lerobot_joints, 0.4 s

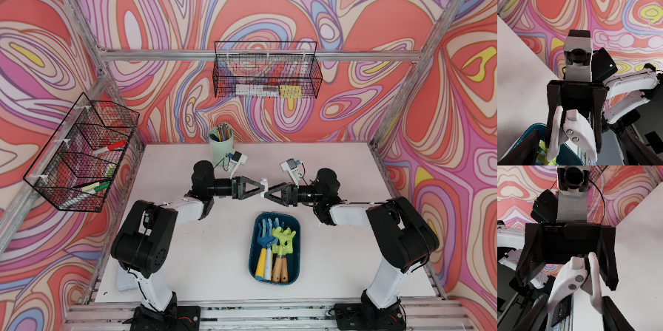R joints 23 104 47 55 -66 47, 320 -8 210, 2 100 -1, 65 -2 -76, 50. L joints -19 102 52 49 71 -49, 332 18 229, 0 -100 -1, -64 0 77, 81. Camera -116 61 887, 63 -1 -77, -1 -100 0
{"right_j1.pos": 22.9, "right_j2.pos": 103.7, "right_j3.pos": 47.2, "right_j4.pos": 55.1, "right_j5.pos": -66.3, "right_j6.pos": 47.2, "right_grip.pos": 52, "left_j1.pos": -19.4, "left_j2.pos": 102.3, "left_j3.pos": 51.9, "left_j4.pos": 49.2, "left_j5.pos": 70.6, "left_j6.pos": -49.4, "left_grip.pos": 84}

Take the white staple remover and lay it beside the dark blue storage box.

{"right_j1.pos": 22.9, "right_j2.pos": 103.6, "right_j3.pos": 47.2, "right_j4.pos": 55.2, "right_j5.pos": -67.3, "right_j6.pos": 47.2, "right_grip.pos": 45, "left_j1.pos": -19.5, "left_j2.pos": 102.7, "left_j3.pos": 51.7, "left_j4.pos": 49.8, "left_j5.pos": 69.8, "left_j6.pos": -50.3, "left_grip.pos": 85}
